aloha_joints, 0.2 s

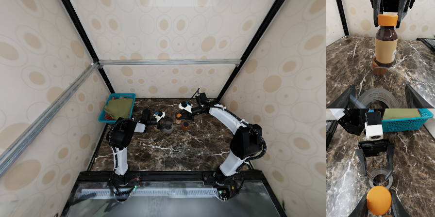R joints 15 104 87 -47 -52 -56, 366 -71 207, 6 83 -55, 100 -9 -2, 32. L joints -19 117 54 45 65 14, 367 18 125, 8 -99 -13, -100 -9 4, 73. Camera -59 62 798, 64 -1 -77, -1 -100 1
[-0.325, 2.041, 0.937, 0.784, 1.138, 0.248, 0.78, 0.258, 1.807, 1.515, -0.816, -0.901, -0.984, 0.35]

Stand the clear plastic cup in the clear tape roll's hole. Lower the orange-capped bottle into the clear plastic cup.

[-0.330, 2.116, 0.918, 0.906, 1.100, 0.240, 0.76, 0.258, 1.807, 1.515, -0.816, -0.901, -0.984, 0.32]
